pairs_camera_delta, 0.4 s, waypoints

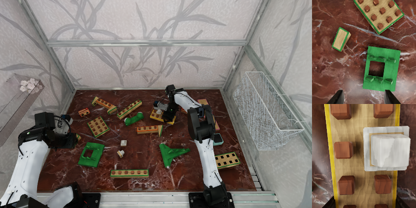R 72 87 1037, -22 57 79, 39 -69 61, 63. L -409 179 773, 1 27 96, 100 -1 0, 49. Camera 876, -1 -64 -77

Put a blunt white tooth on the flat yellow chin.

R: position x=-2 y=-25 z=-9 rotation rx=+2.1 ry=-5.2 rz=-5.4 grip=-41 | L: position x=-1 y=+0 z=+0 rotation rx=+0.1 ry=-0.1 rz=+0.2 grip=+1
